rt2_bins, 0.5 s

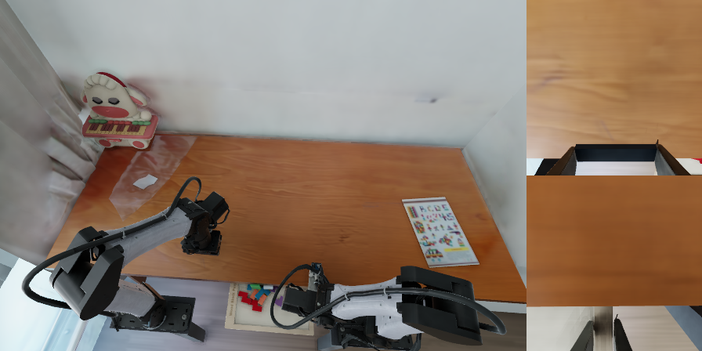R 71 -147 -27, 25 -1 -97, -1 -100 1, 14. L 185 191 54, -1 1 -100, -2 -100 -1, 59. Camera -102 -1 906, 57 3 -82, 7 -100 1

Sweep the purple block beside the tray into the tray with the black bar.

0 86 150 128 128 128 128 255 130 128 128 128 126 128 130
